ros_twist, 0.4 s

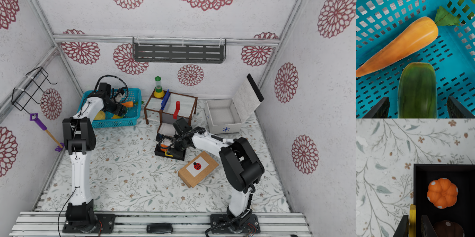R 311 -20 68, 12 53 -84, 98 -19 2, 15. L 599 288 56, 47 -19 -86, -42 -91 -3, 68. Camera -147 -51 881, 64 -1 -77, 0 -100 2

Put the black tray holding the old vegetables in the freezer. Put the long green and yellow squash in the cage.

right_twist: {linear: {x: 0.000, y: -0.002, z: 0.001}, angular: {x: 0.00, y: -0.01, z: -0.01}}
right_gripper: {position: 0.000}
left_twist: {linear: {x: 0.006, y: 0.000, z: -0.036}, angular: {x: -0.01, y: 0.02, z: 0.00}}
left_gripper: {position: 0.030}
